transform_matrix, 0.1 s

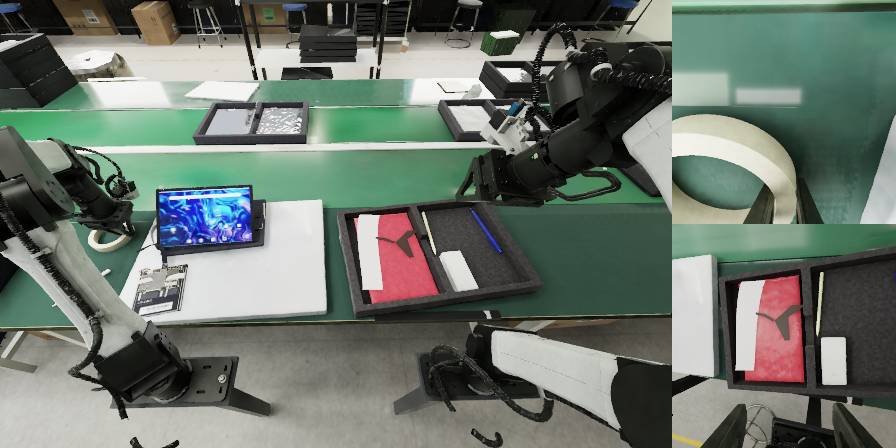R 226 -262 263, 37 24 -90, 6 -97 -24, 59. L 352 537 18, 1 1 -100, 0 -100 -1, 14. Camera -85 -16 588, 62 -1 -78, -2 -100 0
right matrix: 0.928 0.061 0.368 0.226 -0.032 -0.970 0.241 -0.262 0.372 -0.236 -0.898 0.263; gripper: 0.059
left matrix: 1.000 0.002 0.012 0.352 0.002 -1.000 0.008 0.537 0.012 -0.008 -1.000 0.018; gripper: 0.014

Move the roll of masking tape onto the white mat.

right gripper: 0.060
left matrix: 1.000 0.002 0.013 0.348 0.002 -1.000 0.007 0.530 0.013 -0.007 -1.000 0.064; gripper: 0.006
